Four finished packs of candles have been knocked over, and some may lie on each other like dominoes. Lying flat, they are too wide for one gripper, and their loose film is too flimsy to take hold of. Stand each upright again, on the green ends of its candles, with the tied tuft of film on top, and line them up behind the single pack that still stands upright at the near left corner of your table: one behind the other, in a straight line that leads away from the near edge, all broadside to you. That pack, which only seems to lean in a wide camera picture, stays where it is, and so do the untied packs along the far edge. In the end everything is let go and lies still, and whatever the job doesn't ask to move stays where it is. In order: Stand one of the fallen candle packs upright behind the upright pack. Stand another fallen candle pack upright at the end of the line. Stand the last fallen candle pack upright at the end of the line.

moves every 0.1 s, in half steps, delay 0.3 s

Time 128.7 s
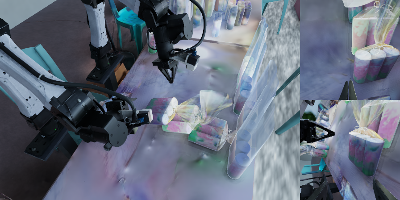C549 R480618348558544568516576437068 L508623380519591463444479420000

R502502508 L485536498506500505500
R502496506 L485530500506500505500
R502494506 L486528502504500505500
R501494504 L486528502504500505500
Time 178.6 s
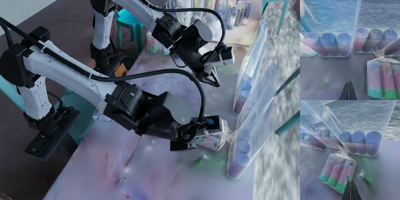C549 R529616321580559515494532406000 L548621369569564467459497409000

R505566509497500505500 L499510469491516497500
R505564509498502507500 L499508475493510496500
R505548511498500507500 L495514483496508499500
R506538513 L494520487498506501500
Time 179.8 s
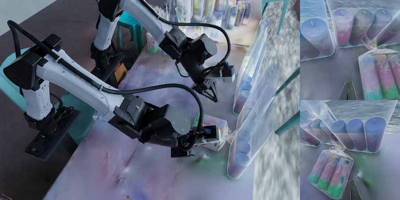C549 R529627322580559514494531405000 L547634363556566450442489419000

R505522509 L497496489
R504522507 L495496489
R502520508 L496498493
R501512504 L496498495
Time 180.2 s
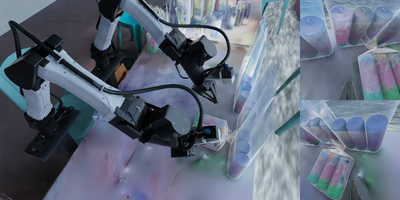C549 R530628322579559514494531405000 L547635362556566450441489420000

L499500498
hold
hold
R499526496502504499500 L500526494500502500500
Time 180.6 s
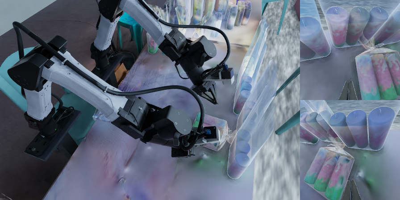C549 R530631323578561514494530405000 L546635361555565448440488421000

R496552493502508499500 L500554487500506500500
R491580497503506503500 L497580489
R490590501504506507500 L492590494504504505500
R489576503505504509500 L488576502504500507500
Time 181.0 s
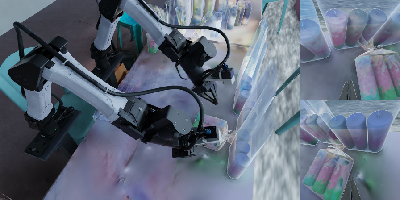C549 R530631323580559513494529405000 L547635361556564448440488421000

R490560507505504509500 L487560504504500507500
R484548509505502511500 L481550506507498510500
R479546513506504515500 L474556510510498514500
R488532514505502511500 L476546503510498512500
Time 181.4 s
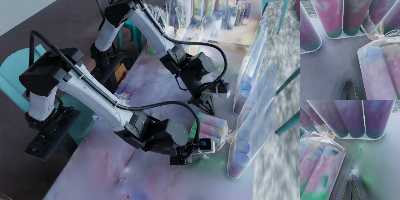C549 R529645323579561512491530405000 L546649359554566447438488423000

R494522516505502509500 L478536496507498510500
R504508522501502504500 L483522484504498505500
R516494526501500498500 L486506473500500500500
R521488535503496495500 L480502462496504501500
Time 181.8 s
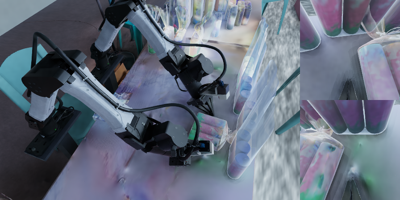C549 R529648323578562511490530405000 L546650359554566447438489422000

R523484537504494493500 L482496460494504502500
R521480535506492492500 L480494462492506502500
R518478539510488493500 L474492456489512505500
R519476549510484493500 L468490447489516505500
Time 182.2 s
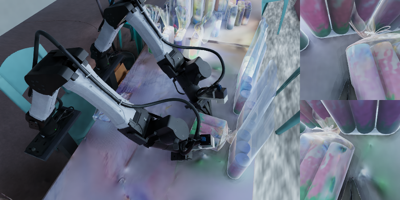C549 R530648328578561512492530405000 L543650355553565446436489424000

R519472557512480490500 L461488441487518506500
R508474562512472490500 L448486451487510504500
R497476568512464492500 L436484461487500504500
R486478573513456494500 L421484472487494506500
R478480580515450494500 L412480478488488510500
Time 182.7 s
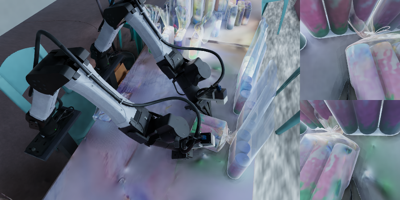C549 R531648329578561512492529405000 L543650354554564445436489424000

R471480584515446494500 L413478480488488510500
R466482587515444495500 L417476481488486508500
R458482590516444497500 L421474482485486506500
R457484592516444497500 L426470482485484505500
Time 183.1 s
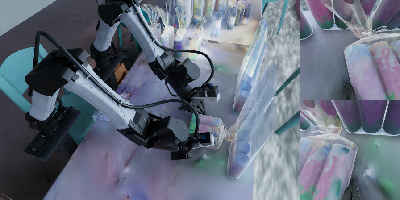C549 R529648329578560518499530405000 L537650357561563451444489418000

R455484593516444497500 L428468484485482505500
R453484593516444497500 L430466483482482503500
R463482586518452497500 L449466476484490503500
R472482579518462497500 L466466469484500503500
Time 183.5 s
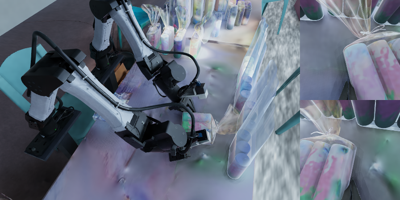C549 R525648332574561529512530405000 L528650360567563460457489410000

R482482553511474497500 L481476485490500503500
R487484533508484498500 L485484500497498503500
R489484526508486498500 L487488506501496504500
R489484512506490498500 L491490517
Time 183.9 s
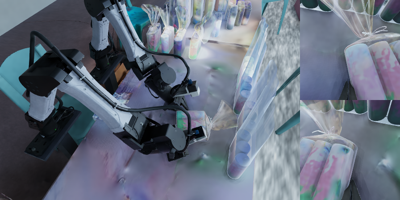C549 R522648334571561536522530407000 L524650362571563467467488407000

R488486502506492498500 L495490526502494501500
R489484493504494499500 L497492532503494503500
R492484486 L500492535503492503500
R492484488 L501494531502494501500
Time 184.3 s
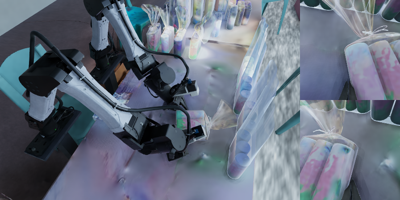C549 R522648334570561538524530408000 L523650363570563468467489406000

R496476478 L503486539502494501500
R497468468 L505478546502494501500
R499468469 L506478540502494501500
R504468472498502494500 L509478529
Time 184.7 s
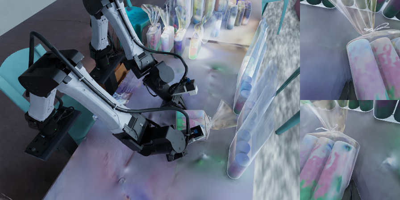C549 R521648335569560540526531409000 L522650364570564468467489406000

R508468477498502492500 L507478517
R508468479498502492500 L506478515
R508468479498502492500 L506478515
R508468479498502492500 L507476517
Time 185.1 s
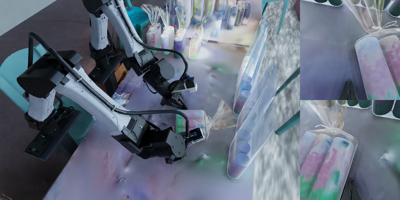C549 R519648333567561542526533409000 L522650368569566469468490406000

R509470483498502492500 L508478512
R509470489496500493500 L507478504496498495500
R511472495496498493500 L504486501
R510474497498498494500 L504492499
R508480498 L504494499
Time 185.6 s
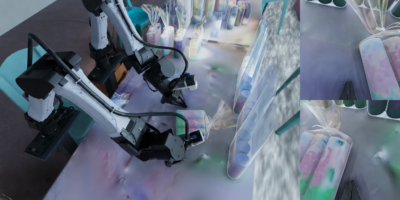C549 R519648331568561541525533409000 L522649370569566471469490405000

R502490501 L504496499
L504496499
L504496499
hold
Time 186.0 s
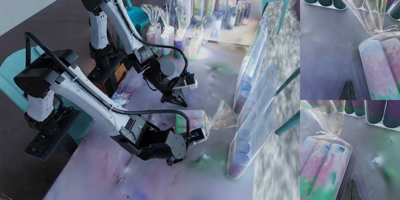C549 R521644330569560540526531409000 L522648370569566470469490405000

hold
R501488502 L502472501
R501474502 L501446502
R506462498 L504418501
R511452497 L510398493
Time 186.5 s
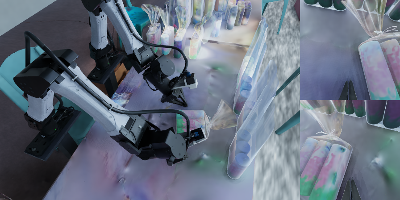C549 R520644331569560541526531409000 L522648370570565470469489405000

R510466497 L516420489496500493500
R507474496 L516426485487504506540
R505476496 L513434488482510522540
R509472495499498498500 L515434481474516533540
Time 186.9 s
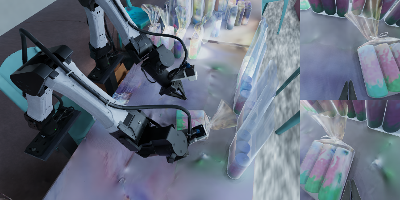C549 R520640331568561541526532409000 L521639372568567472470491405000

R514466492 L515432466467520535529
R514466492 L508446458465522537519
R514468492499496496500 L506468457466524541505
R513472494 L504488459468524547500
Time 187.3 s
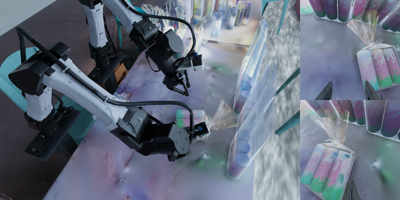C549 R522636330568561541526532409000 L524629373560573467470483406056

R515474494 L503506462469524551500
R515484494499496498500 L502504464467524551500
R513488494 L502492466464524548500
R514494492 L499482469462524547500
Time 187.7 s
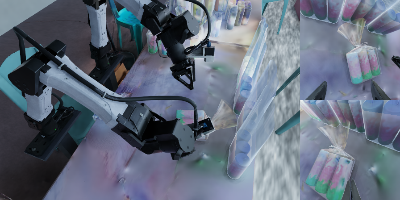C549 R523631329568560542528532409000 L526620372545577454468466412067

R513504494501496502500 L498478471461524545500
R511512495 L496478472459524544500
R511520495 L494478473458524542500
R507532496502498508500 L492484473458524542500
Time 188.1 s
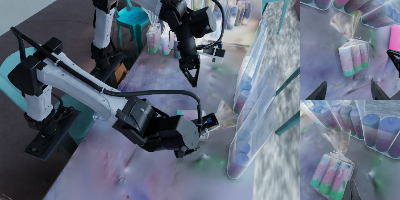C549 R526624328569559542530530409000 L528618371519578440474445421067

R507538496502498508500 L492490473458522542500
R507542496502498508500 L493508471458520542500
R505544496503498510500 L495524468458520542500
R504554499505498509500 L497540468467514531500
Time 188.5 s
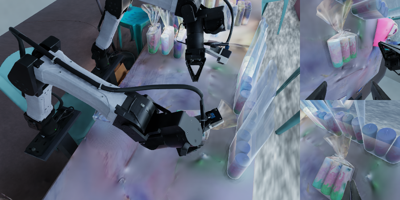C549 R527620327570558542531529409000 L528614371497569428483428433067

R502560501504498507500 L500546466475510516500
R503564503504500507500 L498542471484506509500
R499568504505500509500 L489544476489504512500
R493572506506500513500 L486548481494504514500
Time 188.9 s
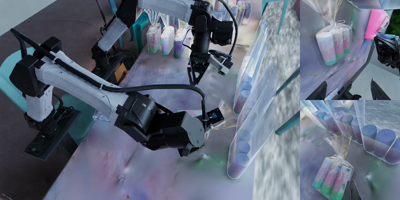C549 R528620327569558543532529410000 L528617369481556419491417444067

R490580509506500515500 L487544483494502516500
R488582510506500515500 L488540481496502516500
R488584510507500517500 L484542482497502518500
R489584512507500517500 L484544480497504518500
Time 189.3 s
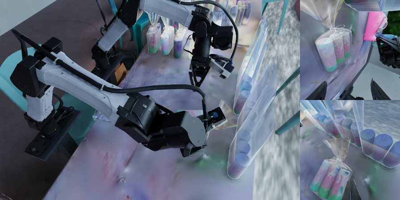C549 R529619326571556542533526409000 L529621368482553417489415448067

R489584512507500517500 L484548480497504518500
R489584512507500517500 L485546479496504516500
R489580512507500517500 L484542482497502518500
R489578512506500515500 L482538482497502518500
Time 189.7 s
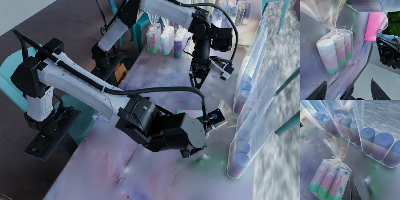C549 R529621326571556542533526409000 L529622367482553417489415448067

R489576512506500515500 L483534484497502518500
R487574512507500517500 L483530484497504518500
R487572512507500517500 L485528484496504516500
R490562509506500513500 L485528484496504516500
